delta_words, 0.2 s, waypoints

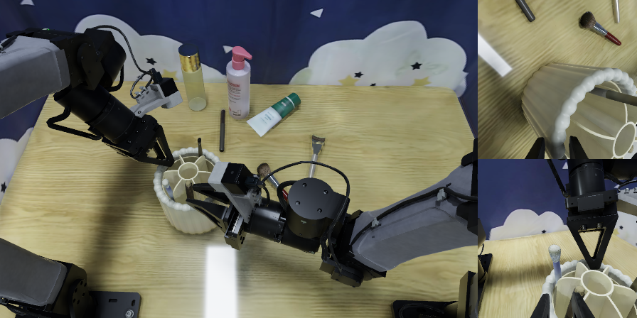R -69 474 231, -93 6 35, 35 -3 94, 22. L -138 499 317, 53 84 -10, 69 -50 -52, 24. Camera 616, -1 85 53, 100 1 0

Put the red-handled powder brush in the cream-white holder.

R right 28 up 31 near 7 tipnear 1 cw 1 close 1 L left 1 down 2 tipaway 0 close 4
